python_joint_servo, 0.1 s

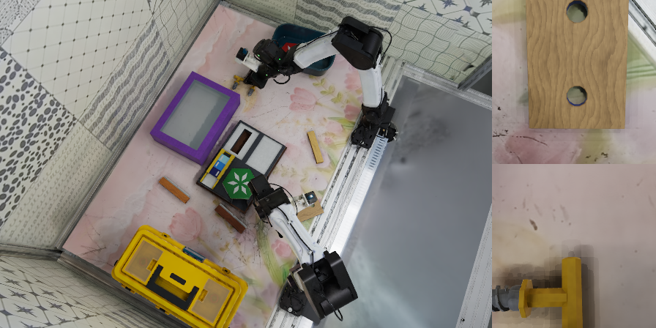R joints 2 114 60 4 -8 5, 474 -264 17, 62 16 -76, 5 -98 -17, 10. L joints -37 79 46 -58 17 96, 135 141 69, -22 -25 -94, -75 66 0, 86. Camera 158 376 1189, 14 -28 -95, -89 -45 0
right.servo_j([0.030, 1.984, 1.046, 0.074, -0.144, 0.083])
right.gripper.move(0.010)
left.servo_j([-0.637, 1.381, 0.799, -1.007, 0.301, 1.668])
left.gripper.move(0.086)

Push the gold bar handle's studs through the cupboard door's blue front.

right.servo_j([0.031, 1.979, 1.042, 0.064, -0.130, 0.082])
right.gripper.move(0.000)
left.servo_j([-0.644, 1.378, 0.788, -0.990, 0.302, 1.660])
left.gripper.move(0.087)
